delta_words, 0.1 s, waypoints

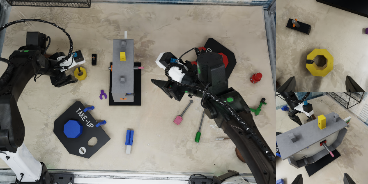R 74 749 294, -72 52 47, 53 -3 85, 57. L -244 943 377, 46 87 19, 34 3 -94, 66. Camera 1002, 1 95 30, 100 -1 0

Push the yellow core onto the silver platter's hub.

R right 0 tipaway 0 open 1 L left 3 down 21 away 3 tipaway 3 cw 4 tipright 13 open 1
